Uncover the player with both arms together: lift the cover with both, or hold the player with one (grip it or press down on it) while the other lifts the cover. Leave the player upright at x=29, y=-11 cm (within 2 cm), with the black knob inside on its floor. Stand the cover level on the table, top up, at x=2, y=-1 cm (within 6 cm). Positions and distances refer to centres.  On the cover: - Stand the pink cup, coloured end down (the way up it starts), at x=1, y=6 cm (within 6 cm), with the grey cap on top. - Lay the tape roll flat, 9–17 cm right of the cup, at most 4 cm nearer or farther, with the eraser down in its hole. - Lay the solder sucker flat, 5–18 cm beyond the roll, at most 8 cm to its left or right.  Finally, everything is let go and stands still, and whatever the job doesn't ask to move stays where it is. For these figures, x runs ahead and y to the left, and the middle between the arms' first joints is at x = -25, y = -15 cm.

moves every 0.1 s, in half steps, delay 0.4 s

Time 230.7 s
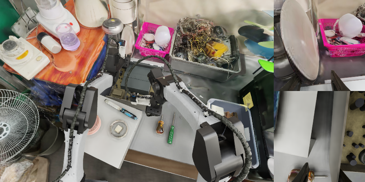C560 R514662312476597498520507598043 L484649400530527591595501468050

R509472543514506497500 L500486502
R509444543514506497500 L500486502
R510434541511506496500 L500486502
R518436537509512496500 L500488502
R525442532507520495500 L500488502
R534458536505534495500 L493478477
R543472544507548496500 L485470454
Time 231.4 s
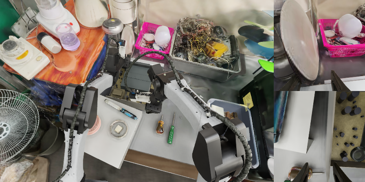C560 R513656315475597501520505598043 L484648400531527591595501468050

R551484553509558496500 L474466432
R552484559514562497500 L469468427498500500500
R551484563516560497500 L460478430492500502500
R548482566518560497500 L454488432487500505500
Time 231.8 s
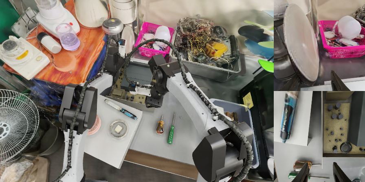C560 R513646317474596504526504596043 L483646399531526592595501468050

R543488563517550495500 L454504444485500505500
R541488563519548494500 L442512446479498508500
R541486563519546494500 L436520443473498509500
R544482567522548496500 L432524436468500512500
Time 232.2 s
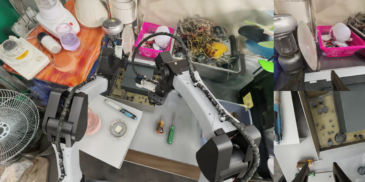C560 R518644320474596509549505587043 L481635387532523592594501467050

R546480568522548496500 L432518432466500513500
R546476568524548495500 L433518430464500513500
R546474568524548495500 L435526427462502514500
R539476564524538495500 L452548444464502513500
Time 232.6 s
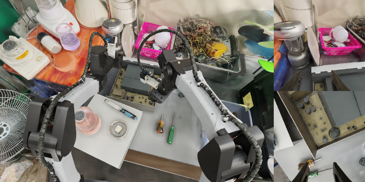C560 R521643322477596513565506576043 L474626380532526591594501467050

R539474566524538495500 L452552442463502511500
R541474565523542493500 L450548441462502512500
R544472569525546493500 L439532430462502512500
R541478563523538493500 L451524447469502510500
